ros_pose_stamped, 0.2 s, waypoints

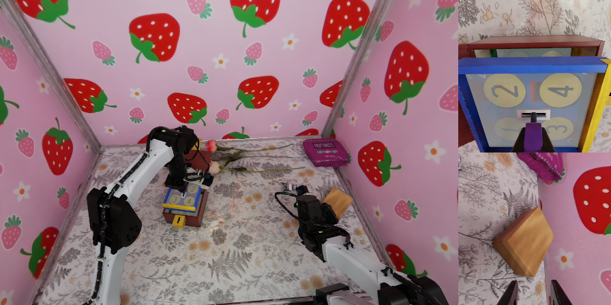R 281 -383 104, 60 -64 -47, -7 -63 78, 32. L 383 114 140, -1 1 -100, -97 24 2, 12. Camera -75 -23 810, 68 -5 -73, -7 -100 0
right_pose: {position: {x: 0.2811, y: -0.3830, z: 0.1043}, orientation: {x: 0.850, y: 0.110, z: 0.301, w: 0.418}}
right_gripper: {position: 0.0315}
left_pose: {position: {x: 0.3825, y: 0.1139, z: 0.1396}, orientation: {x: 0.615, y: -0.788, z: -0.009, w: 0.002}}
left_gripper: {position: 0.0115}

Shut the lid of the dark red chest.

right_pose: {position: {x: 0.2811, y: -0.3830, z: 0.1045}, orientation: {x: 0.850, y: 0.110, z: 0.301, w: 0.418}}
left_pose: {position: {x: 0.3829, y: 0.1134, z: 0.1393}, orientation: {x: 0.615, y: -0.789, z: -0.007, w: 0.001}}
left_gripper: {position: 0.0000}
